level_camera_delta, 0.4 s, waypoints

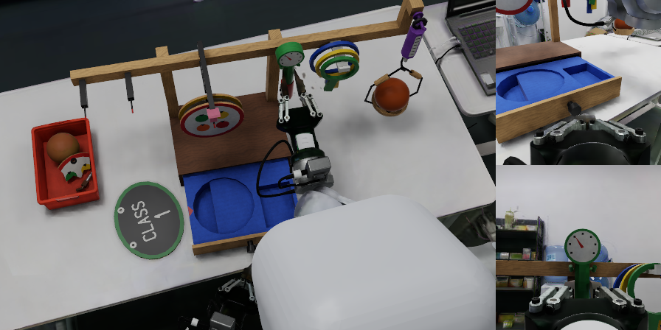R 84 1044 715, -18 -18 97, 98 0 18, 22. L 11 1266 382, 30 42 86, 94 0 -33, 0. Camera 1314, 0 90 44, 100 0 0

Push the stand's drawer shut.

R498502514500500500478 L500500500
